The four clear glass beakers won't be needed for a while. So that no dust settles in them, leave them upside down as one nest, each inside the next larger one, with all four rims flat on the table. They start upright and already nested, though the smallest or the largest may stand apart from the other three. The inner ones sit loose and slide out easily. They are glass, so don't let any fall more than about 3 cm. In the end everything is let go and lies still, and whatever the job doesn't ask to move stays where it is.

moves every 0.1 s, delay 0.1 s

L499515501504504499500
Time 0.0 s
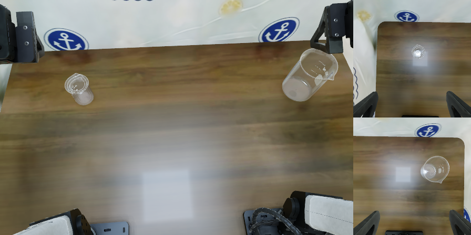C564 R574581329497590544600499509094 L438580319496589545599499510094

L497529502509508498500
L498536502512511498500
L500529508518514499494
L501523514522516499494
L501525516523516499500
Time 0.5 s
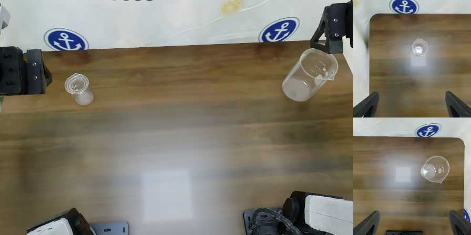C564 R574581329497590544600499509094 L435599317502587549600495504089

L502514516519514500500
L503513516520515500500
L501515516521516500500
L501526512521516499500
L503515512518514500500
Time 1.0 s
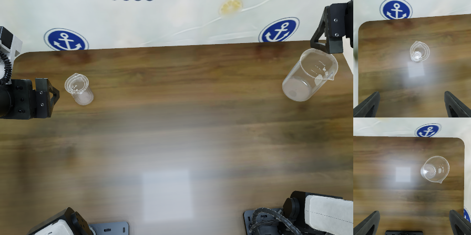C564 R574581329497590544600499509094 L434616318512579561599491492089

L504513514520515501493
L502514515522517501493
L502523512521517500500
L502523512521517499500
L504517513522517499500
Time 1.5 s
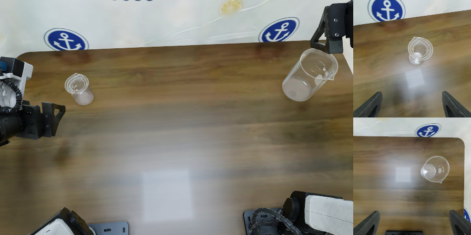C564 R574581329497590544600499509094 L433628319521569569597491479082

L503510513521516500500
L504504512520515501500
L505500511520515500500
L507500508519515500500
L508500506517514499500
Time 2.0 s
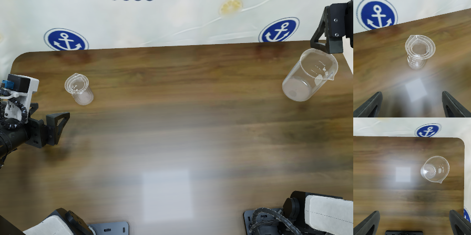C564 R574581329497590544600499509094 L432635322531557576594494466082

L509499505516513498500
L508496504514511498500
L509496504510508498500
L511495505508506498500
L512497505506505498500
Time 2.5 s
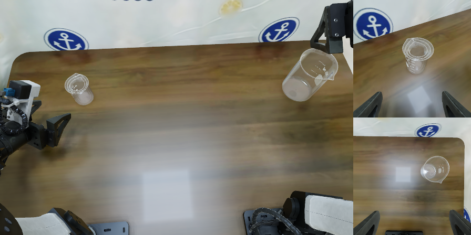C564 R574581329497590544600499509094 L432636324537549579591500458082

L511498504504504497500
L511498502503504495500
L510497500502503494500
L510498499501503494500
L510498499501503494500
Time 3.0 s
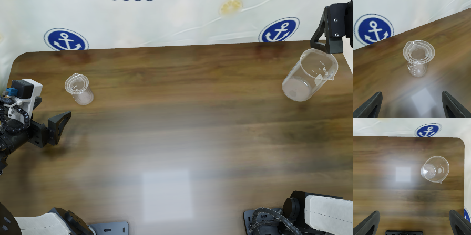C564 R574581329497590544600499509094 L432636325537547580590503457082

L510498499501503494500
L509499499501503494500
L507499498500502496500
L505500499
L503500499
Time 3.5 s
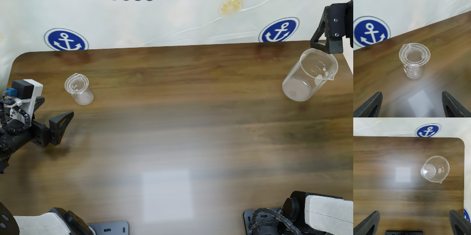C564 R574581329497590544600499509094 L434636325541545580589500455082

hold
hold
hold
L500502514501497501500
L500503529503494502500
L497503530504494504500
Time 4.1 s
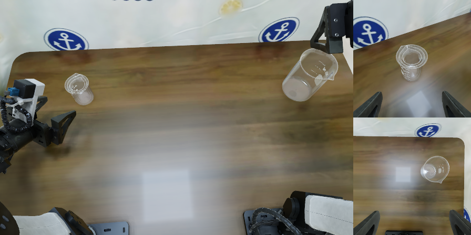C564 R574581329497590544600499509094 L437637327543544579588497453082

L495506531503493505500
L496506529503494505500
L498507524502495505500
L498507521502495504500
L495505520503495505500
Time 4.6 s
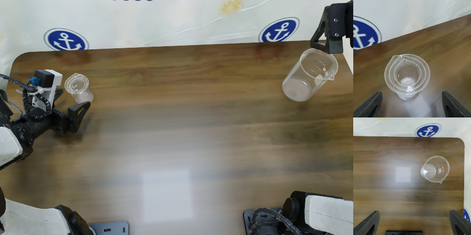C564 R574581329497590544600499509094 L442641335543544579589496454082

L496506519502496505500
L495504517502496505500
L493502515503496505486
L493501515503496505486
L493501514503497505493
